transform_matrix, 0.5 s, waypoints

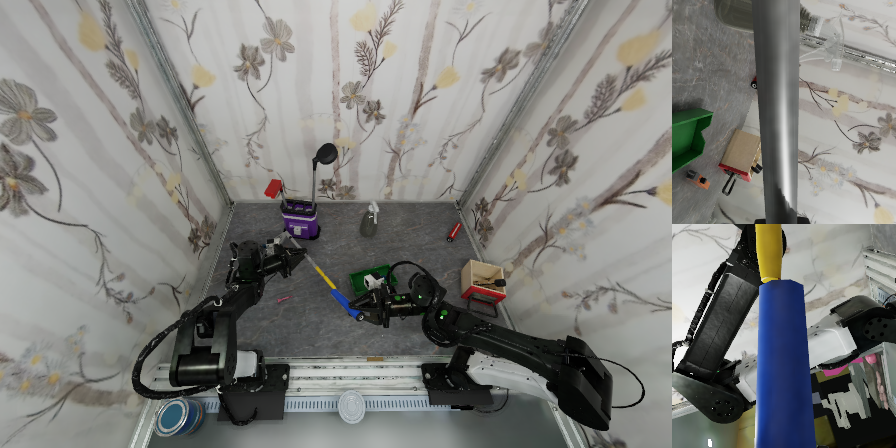R 121 17 260, -4 100 -6, -30 -7 -95, 24. L 336 170 191, 52 -84 -18, 29 -2 96, 11. Camera -112 73 897, 63 -2 -78, -1 -100 1
right matrix: 0.954 -0.298 -0.039 0.121 0.019 -0.068 0.997 0.017 -0.300 -0.952 -0.060 0.260; gripper: 0.024
left matrix: 0.803 0.293 0.519 0.336 0.549 -0.024 -0.836 0.170 -0.233 0.956 -0.180 0.191; gripper: 0.011

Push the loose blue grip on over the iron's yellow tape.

right matrix: 0.954 -0.297 0.037 0.132 -0.055 -0.051 0.997 0.022 -0.294 -0.954 -0.065 0.261; gripper: 0.000
left matrix: 0.827 0.285 0.485 0.331 0.513 -0.026 -0.858 0.165 -0.232 0.958 -0.168 0.194; gripper: 0.000
